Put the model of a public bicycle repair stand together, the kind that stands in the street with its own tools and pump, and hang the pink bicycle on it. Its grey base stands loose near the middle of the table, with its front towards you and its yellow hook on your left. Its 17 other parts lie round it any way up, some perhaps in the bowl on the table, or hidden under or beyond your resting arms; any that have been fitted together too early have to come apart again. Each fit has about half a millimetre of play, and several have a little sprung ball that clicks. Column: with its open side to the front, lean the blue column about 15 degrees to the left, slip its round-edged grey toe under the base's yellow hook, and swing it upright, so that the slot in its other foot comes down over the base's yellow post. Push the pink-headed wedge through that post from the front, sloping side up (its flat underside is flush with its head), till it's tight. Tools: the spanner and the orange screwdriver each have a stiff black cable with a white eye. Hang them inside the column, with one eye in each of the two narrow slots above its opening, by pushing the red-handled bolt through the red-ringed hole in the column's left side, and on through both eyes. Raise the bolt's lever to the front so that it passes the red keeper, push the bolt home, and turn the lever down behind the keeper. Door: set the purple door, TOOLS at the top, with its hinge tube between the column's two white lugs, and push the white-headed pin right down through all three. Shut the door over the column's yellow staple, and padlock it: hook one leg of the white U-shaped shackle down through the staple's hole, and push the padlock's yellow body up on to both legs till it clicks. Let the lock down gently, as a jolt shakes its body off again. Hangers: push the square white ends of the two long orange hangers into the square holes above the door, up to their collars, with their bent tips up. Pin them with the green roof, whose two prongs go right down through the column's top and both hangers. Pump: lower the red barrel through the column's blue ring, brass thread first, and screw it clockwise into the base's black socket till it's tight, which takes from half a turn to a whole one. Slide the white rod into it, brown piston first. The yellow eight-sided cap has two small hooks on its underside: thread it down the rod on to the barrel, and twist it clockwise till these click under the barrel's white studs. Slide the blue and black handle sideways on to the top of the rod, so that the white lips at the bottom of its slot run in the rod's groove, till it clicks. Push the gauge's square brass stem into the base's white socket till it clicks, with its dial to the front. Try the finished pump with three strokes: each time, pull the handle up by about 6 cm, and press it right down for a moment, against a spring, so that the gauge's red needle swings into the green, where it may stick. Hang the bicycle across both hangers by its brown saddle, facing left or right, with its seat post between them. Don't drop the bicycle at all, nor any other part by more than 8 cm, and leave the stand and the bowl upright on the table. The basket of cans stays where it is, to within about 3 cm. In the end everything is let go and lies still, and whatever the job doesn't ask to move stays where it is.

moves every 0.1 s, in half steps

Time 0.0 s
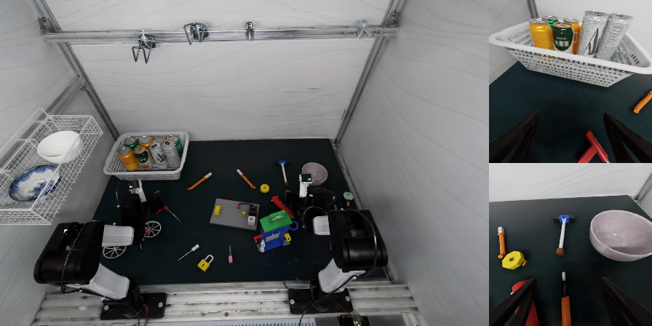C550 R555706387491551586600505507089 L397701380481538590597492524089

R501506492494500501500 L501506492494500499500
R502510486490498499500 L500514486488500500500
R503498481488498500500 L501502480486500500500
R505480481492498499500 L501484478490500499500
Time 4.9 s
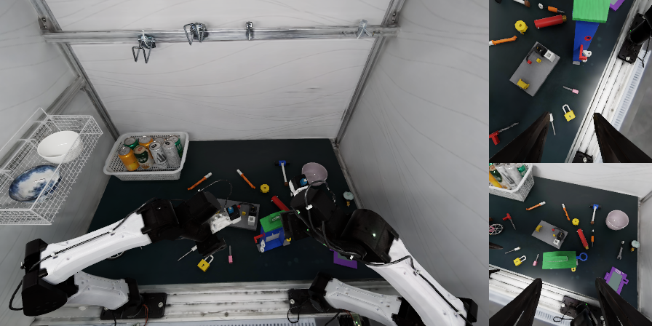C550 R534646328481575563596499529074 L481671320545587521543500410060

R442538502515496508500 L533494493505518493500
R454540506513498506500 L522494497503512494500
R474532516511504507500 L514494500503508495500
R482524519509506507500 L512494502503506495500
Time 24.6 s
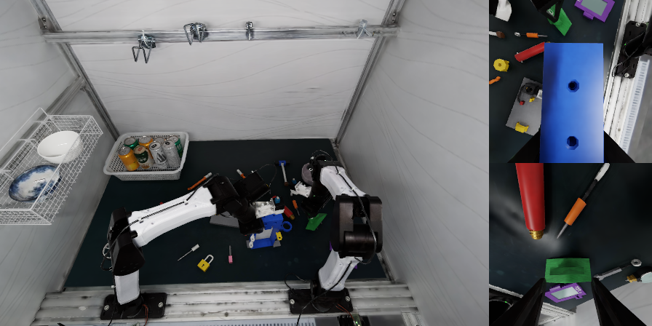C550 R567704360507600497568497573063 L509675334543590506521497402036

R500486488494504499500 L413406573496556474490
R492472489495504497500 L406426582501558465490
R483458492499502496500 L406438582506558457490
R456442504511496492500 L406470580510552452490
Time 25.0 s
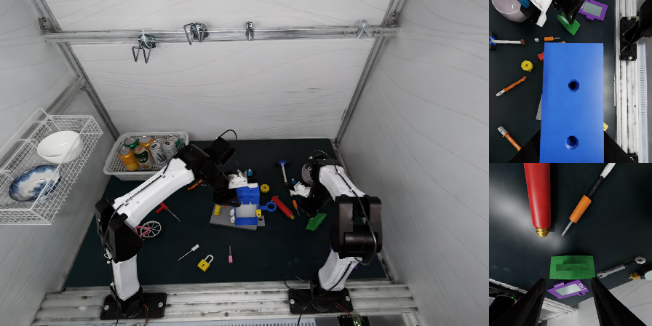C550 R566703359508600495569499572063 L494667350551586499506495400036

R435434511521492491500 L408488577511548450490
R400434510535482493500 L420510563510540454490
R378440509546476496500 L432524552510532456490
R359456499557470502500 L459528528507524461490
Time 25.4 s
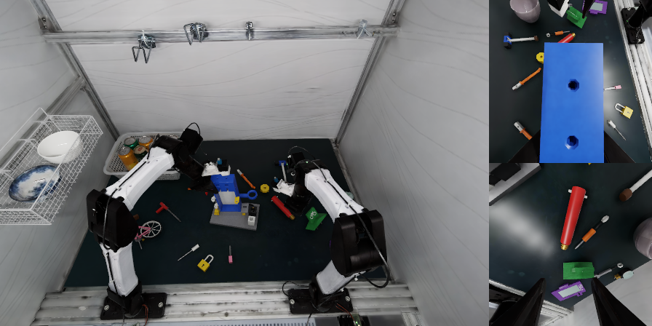C550 R547692359509599514557483580063 L473673367562578495494498400036

R347472491564468507500 L480522513505520465490
R346492485567468515500 L502508498504518469490
R343500487569470521500 L513498490502514471490
R341510492564476526500 L512502486499510478490
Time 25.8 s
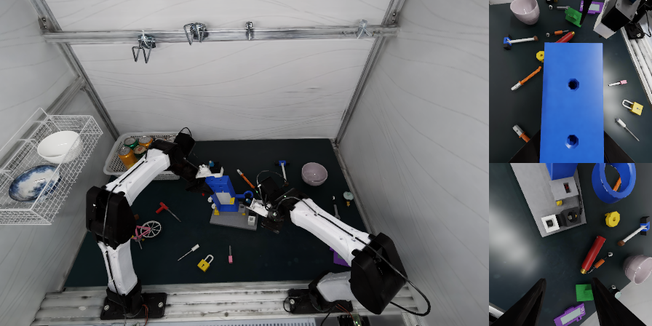C550 R522694349497591540537463586063 L470677369567574493490500401036

R336514496559482530500 L512506482498508482490
R337522500550488529500 L510506483498508486490
R341532502542490527500 L510504483496508488490
R362538507531496520500 L510504483496508488490
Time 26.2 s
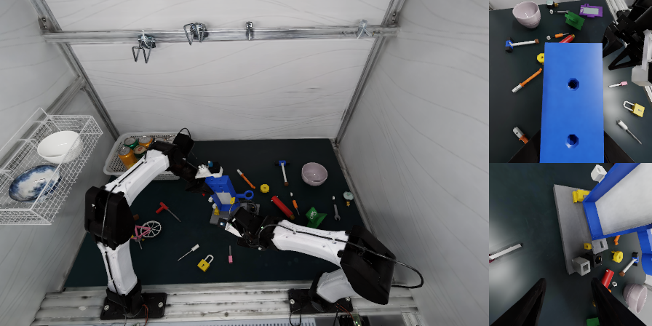C550 R498703343482582554526451583063 L470677369569572493489501401036

R380538510525498517500 L508504483496508488490
R411520516520502515500 L508504483496508488490
R430506520518504514500 L508506483497508490490
R449486523516506514500 L508506483497508490490
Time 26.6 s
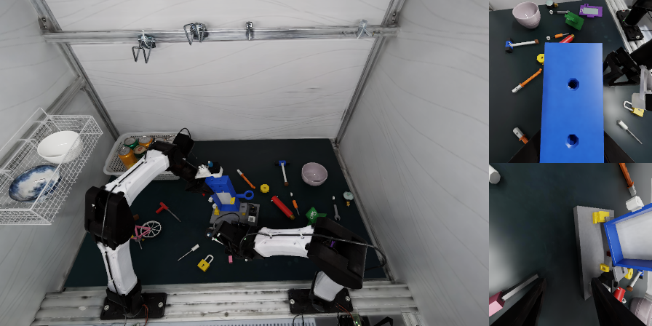C550 R487711341480579557524447581063 L470677369569572493489501401036

R459478524514506514500 L508504483497506490490
R471478522512504513500 L508504483497506490490
R474480520509504509500 L508506483497508490490
R478482517509504509500 L508506483497506490490
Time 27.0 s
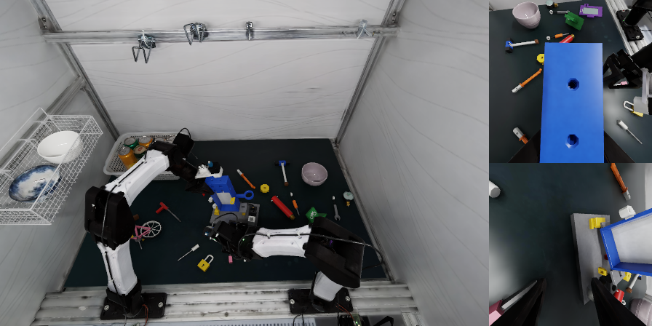C550 R486710342479578559526446580063 L470677369569572493489501401036

R478484515507504507500 L508506483497506490490
R482488513507502507500 L508506485497506490490
R487492508505502503500 L508506485497506490490
R494498503 L508504485495506491490
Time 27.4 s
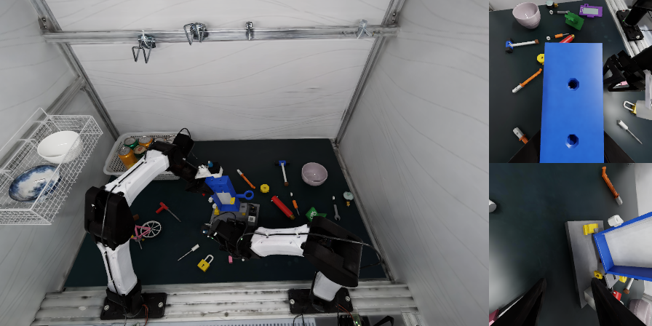C550 R483708344477575562528444578063 L470677369569572493489501401036

L508506485497506490490
L508506485497508490490
L508506485497506490490
L508504485497506490490
L506502483495508491490
L503500481493508491490
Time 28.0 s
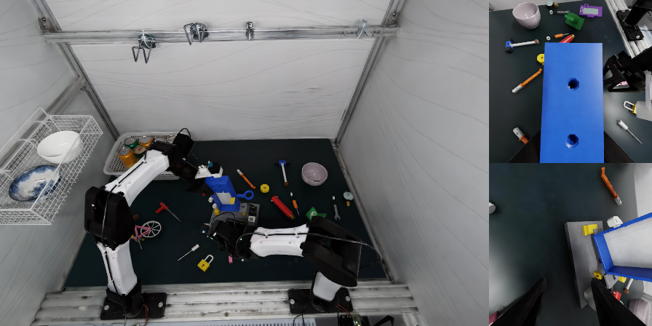C550 R483708344477575562529444578063 L470677369569572493489501401036

L504494485496506488490
L505488491496504488490
L511490488496504488490
L514490484496506486490
L514494482496506486490
L515496478494506487490
L515496478494506487490
L515496478494506487490
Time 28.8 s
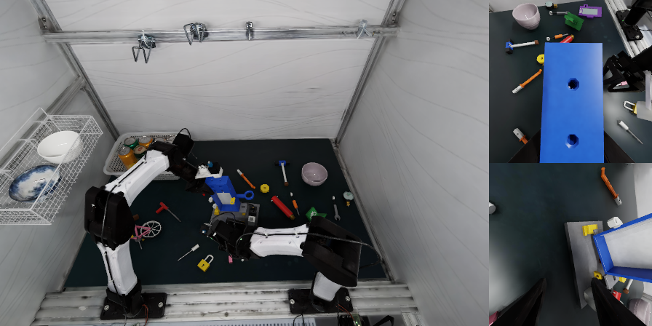C550 R483708344477575562529444578063 L470677369569572493488502401036

L513496478494506487490
L513496478494506489490
L513496478494506489490
L513496478494506489490
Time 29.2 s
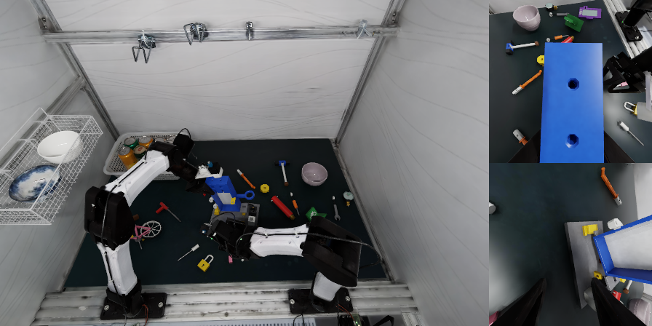C550 R483708344477575562529444578063 L471678368570571492488501401036

L511496478494506489490
L506486485497504492490
L501478496501500492490
L502476500501500492490
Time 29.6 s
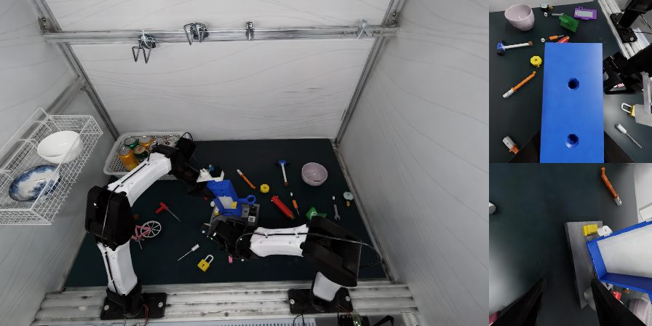C550 R483708344477575562529444578063 L472680366571570489486498401036

L502476500501500494490
L500480500
L500480500
L501482504
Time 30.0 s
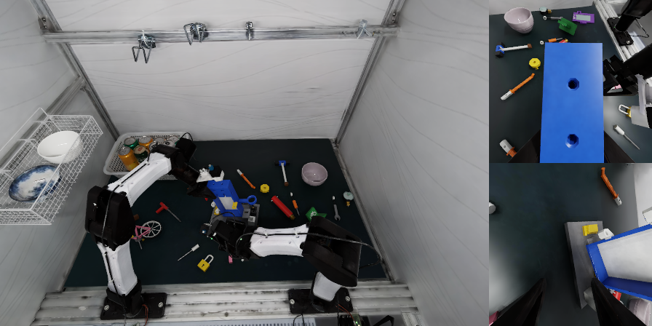C550 R483708344477575562529444578063 L473679365572568487485497401036

L501484504
L501486504
L498492502
L498494500
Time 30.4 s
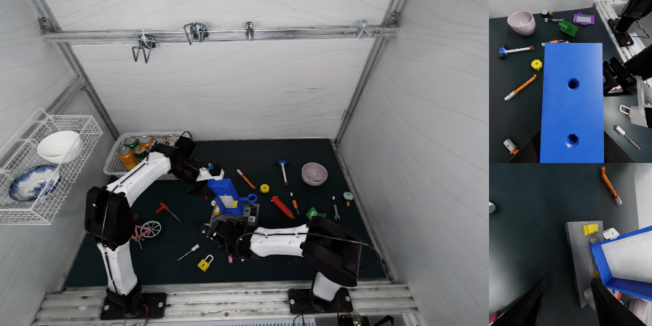C550 R483708344478575562529444578063 L473678366573568488485499401036

hold
hold
hold
hold
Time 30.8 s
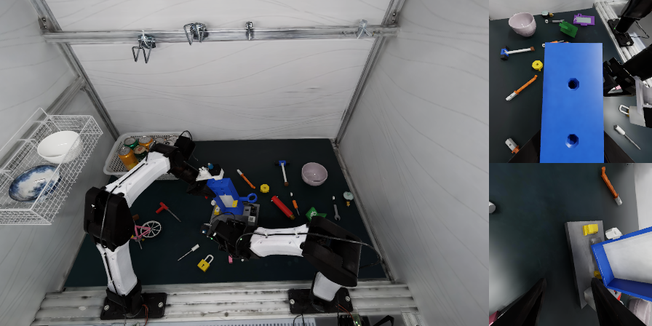C550 R483708344478575562529444578063 L473677366573568489485499401036

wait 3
L499506504502500498490
L499508508504500497490
L497514508
L495522505
L494528501498498498490
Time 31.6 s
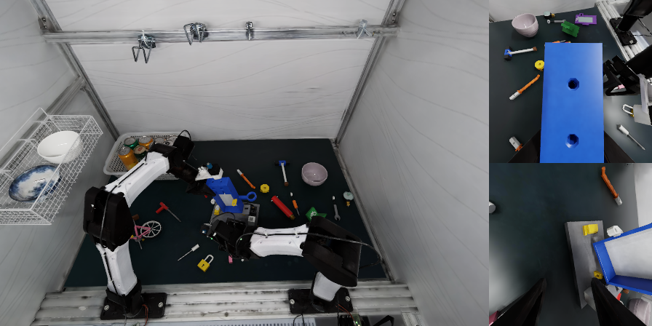C550 R483708344478575562529444578063 L472678367573568491486501401036

L494528497
L497518496
L500510498
L502506498
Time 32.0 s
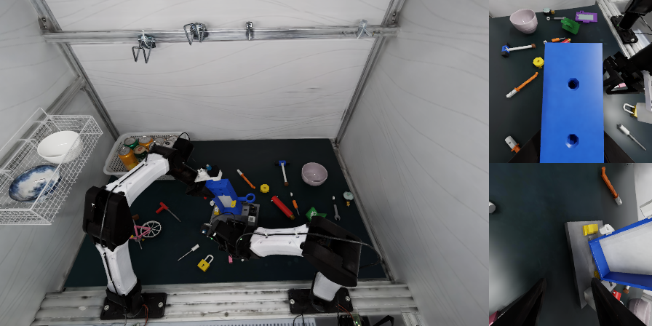C550 R483708344478575562529444578063 L471680367573568490487501401036

L502506498
L501508496
L501508496
L501508496
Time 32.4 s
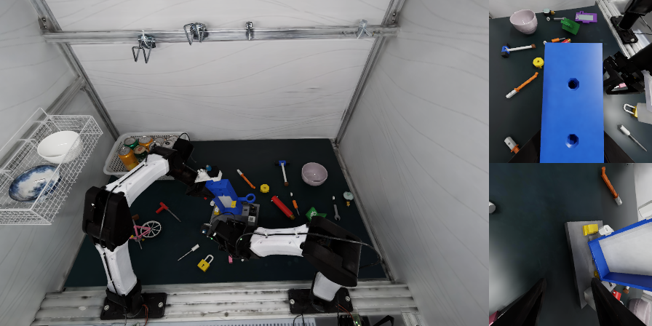C550 R483708344478575562529444578063 L471680367573567490486501401036

L502504498
hold
hold
hold
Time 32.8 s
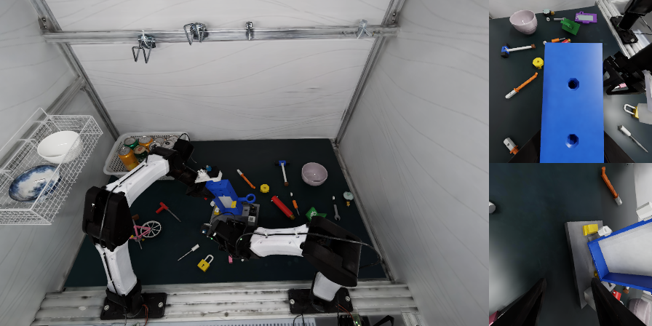C550 R483708344478575562529444578063 L471681367574567490486501401036

hold
L498502498
L497502496498500502490
L495502497
L494502497501502504490
L492504497
L490504497
L490504499
L490502499
L492502501
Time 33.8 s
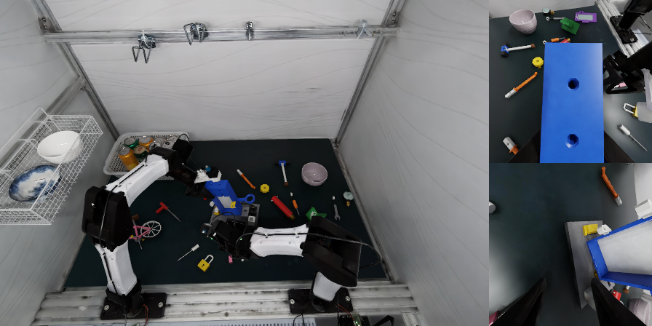C550 R483708344478575562529444578063 L471681366574567490486500401036

L492502501
L493502505
L491502507
L491502507
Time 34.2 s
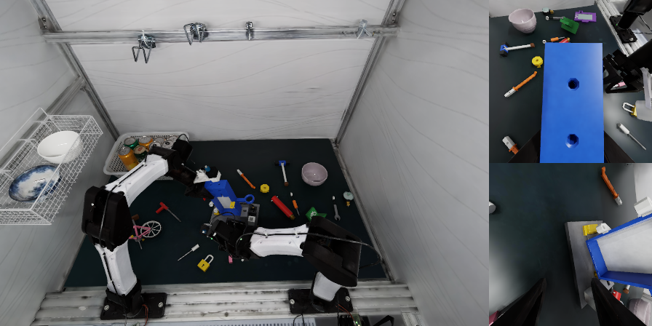C550 R483708344478575562529444578063 L470681366573567490486500401036

L491502507
L491502507
L491502505
L489502506
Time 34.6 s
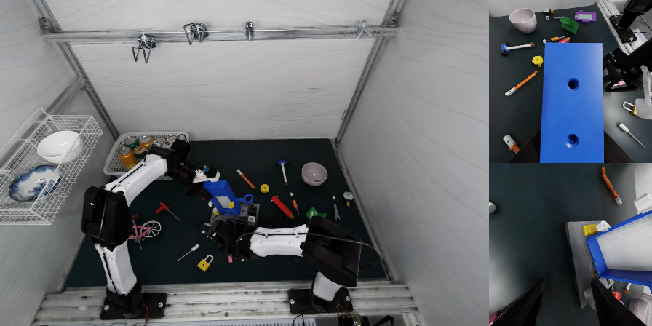C550 R483708344478575562529444578063 L469681367574567490486500401036

L490502503
L490502503
L494502503
L494502503
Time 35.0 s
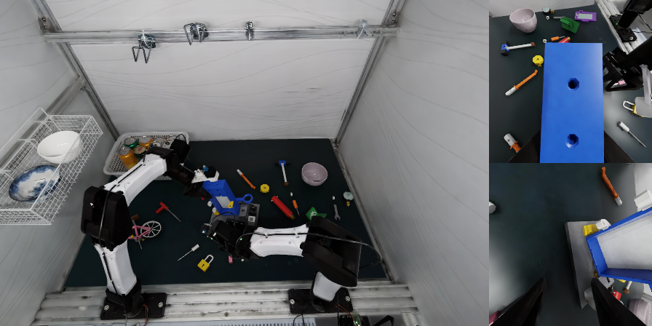C550 R483708344478575562529444578063 L469681367574567490486501401036

L494502503
L494502503
L497502505
L497502505
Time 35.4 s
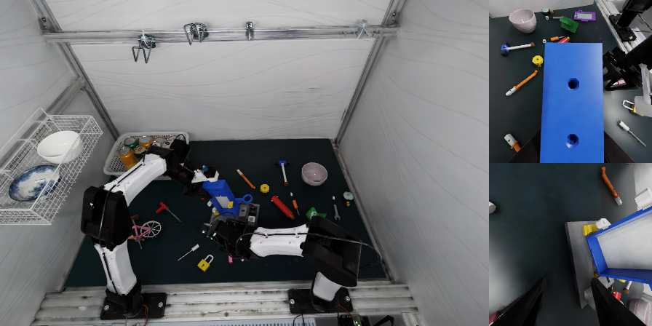C550 R483708344478575562529444578063 L468681367573567490485501401036

L497502506
L499502506
L499502506
L499502506
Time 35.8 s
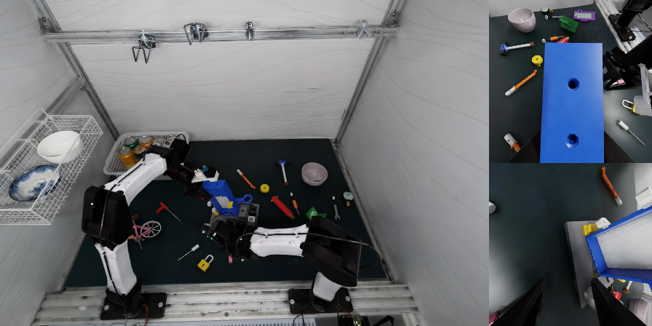C550 R483708344478575562529444578063 L468681367573567489485500401036

L499502504
L499502504
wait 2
L498506500499496506490
L496510501497494510490
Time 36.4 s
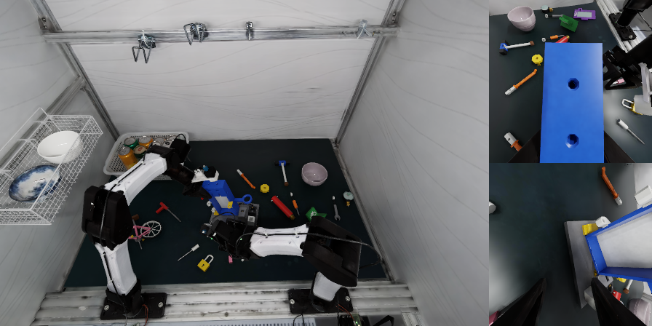C550 R483708344478575562529444578063 L468681367572568489486500401036

L500510498498494516490
L505512495499496520490
L509512495501496524490
L513512492502496526490
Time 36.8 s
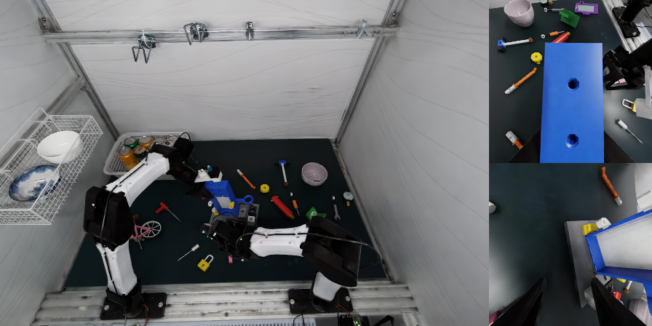C550 R483708344478575562529444578063 L470681367568573491486500401036

L513512494500496526490
L513512494500496528490
L515512494500496526490
L515512494502496526490
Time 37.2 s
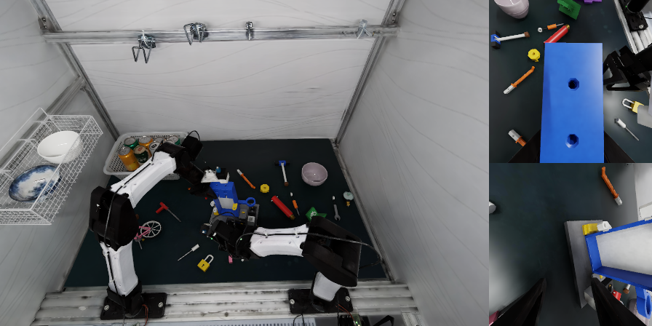C550 R483708344478575562529444578063 L473681366561579492486500401036

L517512494501496524490
L518512496503496522490
L516510496502498518490
L514510496502498514490
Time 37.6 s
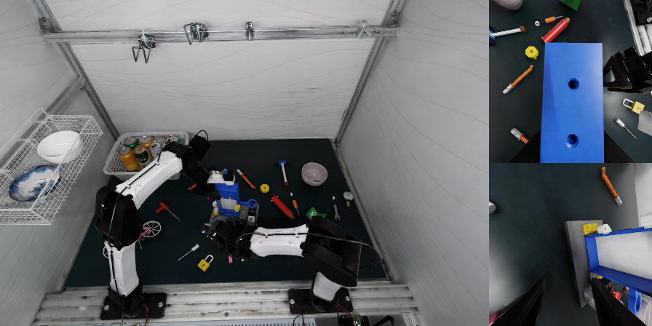C550 R483708344478575562529444578063 L476681366554584493486501401036

L508510499501498510490
L506510497501498506490
L504508497
L504508497
L504508497
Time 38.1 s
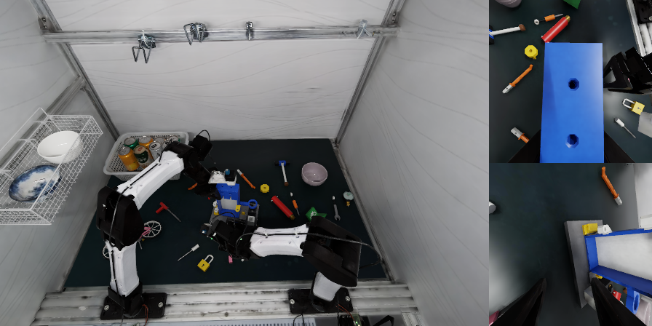C550 R483708344478575562529444578063 L477681366553585493487500401036

L504508497
L504508497
L502508500
L502508500
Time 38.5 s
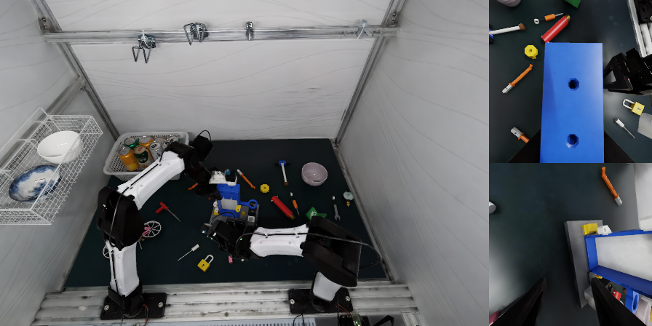C550 R483708344478575562529444578063 L477681365552585494487501401036

L502506500
L500506500
L500508500
L500508500
L500508500
L500506500
L500506500500500502517
L500506500500500502517
L500506500500500502515
L493508495
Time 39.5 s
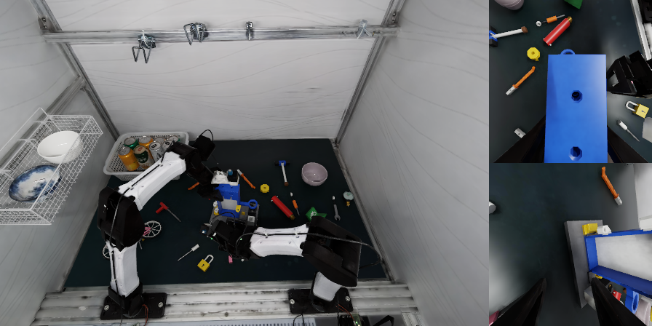C550 R483708344478575562529444578063 L479681366552585496487503401051

L487508496494500503500
L487508494494500503500
L480498485490502503500
L475490477486504504500
L470472486492502501500
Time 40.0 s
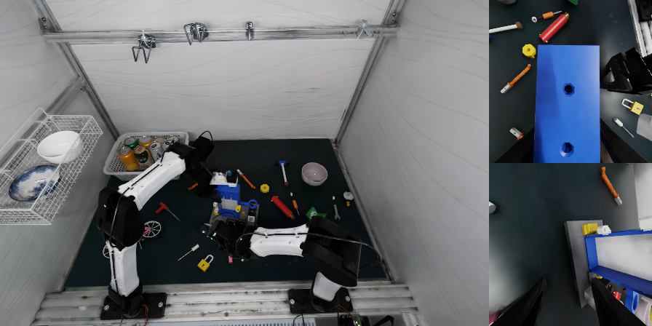C550 R483708344477575562529444578063 L477682364550586492487499401051

L472454500
L481448511503502495500
L488452514505502493500
L494474503
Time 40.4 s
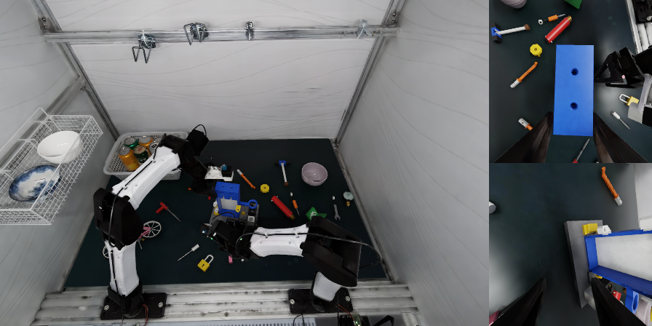C550 R483708344477575562529444578063 L474675366551586495487502401051

L496488499
L500492498
L502490500
L502490502
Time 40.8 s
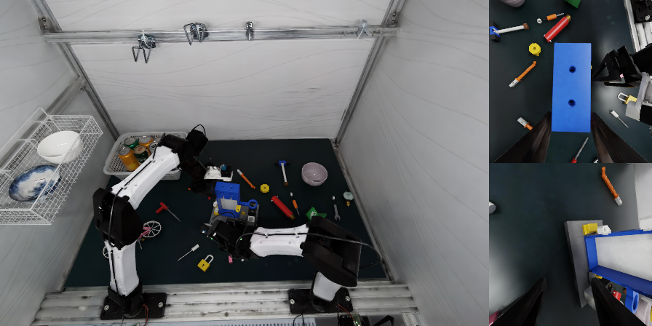C550 R483708344477575562529444578063 L473675366550586494487501401051

L502490502
L502492502
hold
hold
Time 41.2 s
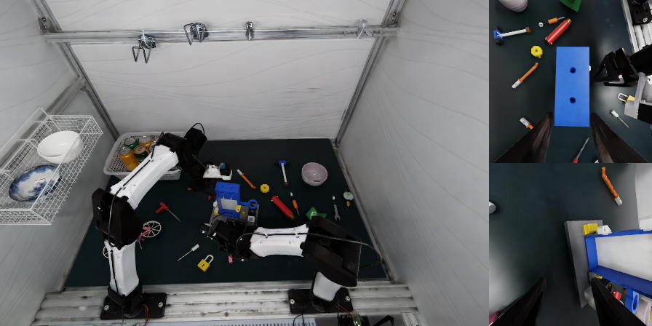C550 R483708344477575562529444578063 L473673366552585494486502401051

L502504500
L502506500
L500504500
hold
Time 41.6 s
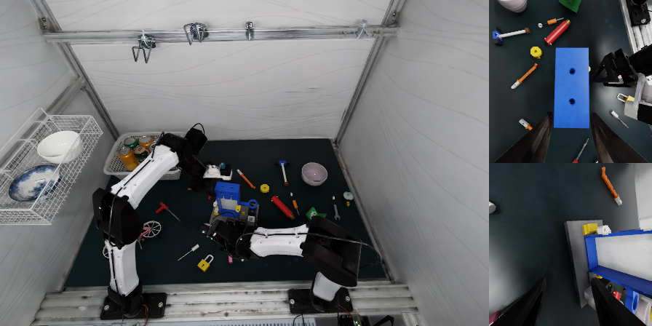C550 R483708344477575562529444578063 L473674366552585494486501401051

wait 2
R508494499501512506495 L499500506503502495500
R516488496499522510495 L497500510507504489500
R524476483503538520491 L476506513508504483500
R530462472506548527491 L455510512509502477500
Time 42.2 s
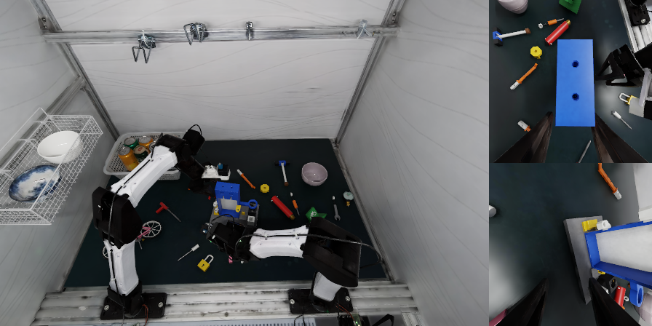C550 R483707341479575563538447576054 L471677367555583492486500401051

R534450453512558541491 L431508510510496470500
R540448440512566547491 L418496507515494464500
R543462430513570551491 L427494500519490459500
R545472427511570553491 L443502496520488455500
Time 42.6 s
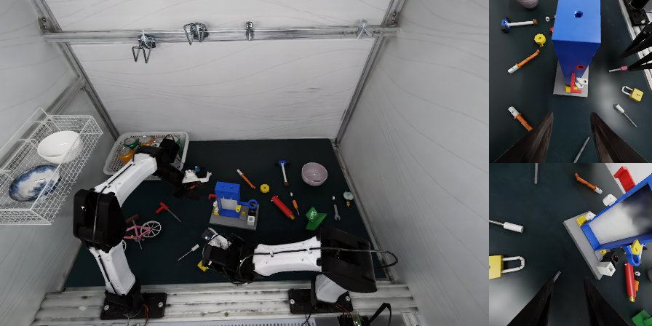C550 R484701328479568570565456562040 L455683367567574497495500400051

R545486433513570553494 L481514480518490457500
R546492439513568553500 L511520474519492459500
R540502450515568550500 L547530459517496463500
R530508457515566550500 L566536451516498468500
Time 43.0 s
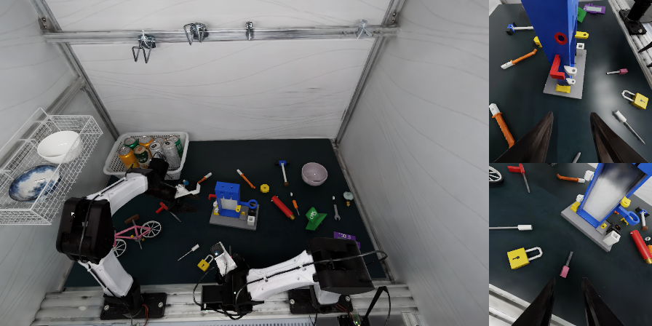C550 R486703314484562577588474540036 L454693359578562501501500400051

R519514465517560550500 L579548441509502475500
R514518472517554548500 L582554438505506481500
R510520484516544540500 L568550450502504488500
R506520497517536532500 L553546458501504492500
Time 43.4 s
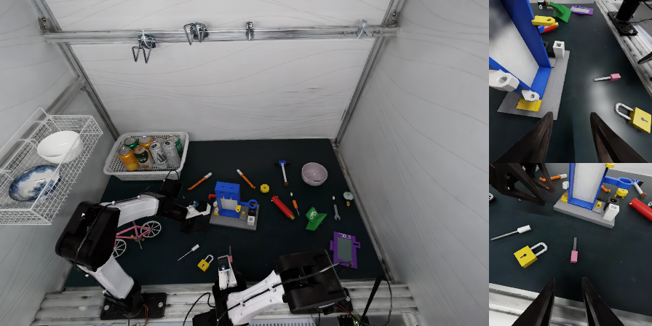C550 R485709307490558581598493517036 L465706346582557495497496400051

R510510515515526520500 L535530477501502494500
R511504525516518510500 L524522485499500494500
R516494528514510502500 L515512492
R516492528514506498500 L511504494
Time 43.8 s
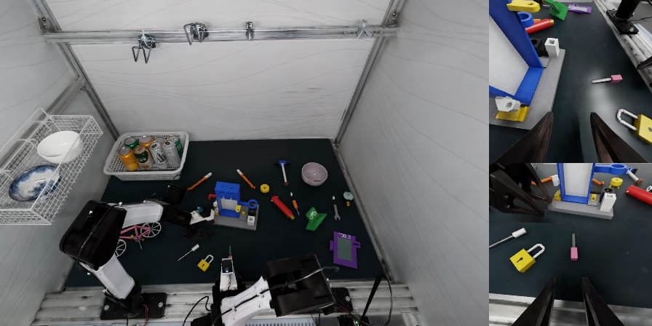C550 R485712307492556582600501509036 L467709344583556495497496400051

R516490526514504496500 L509500495
R515490524513502494500 L507500493
R517490520513502494500 L507500491
R517490520513502492500 L507502491
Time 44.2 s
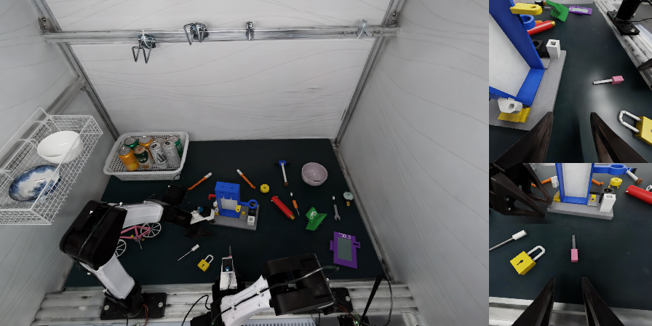C550 R485712308492556583600502508036 L468709344583555495497496400051

R517490520513502492500 L505500491
R517492520513500492500 L503498495
R517492518511500492500
R516496512507500493500
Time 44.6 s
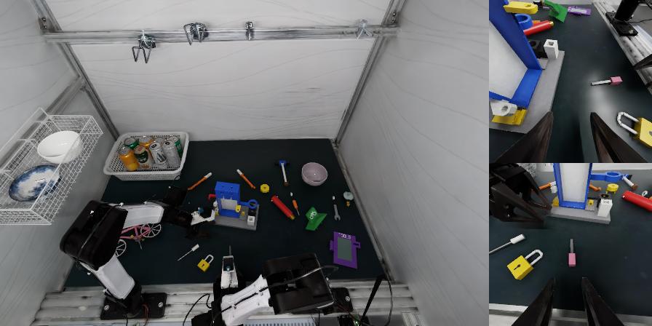C550 R486711309494553585600501507036 L468710343583555495496496400051

R511496507505500493500
R506498501
hold
hold
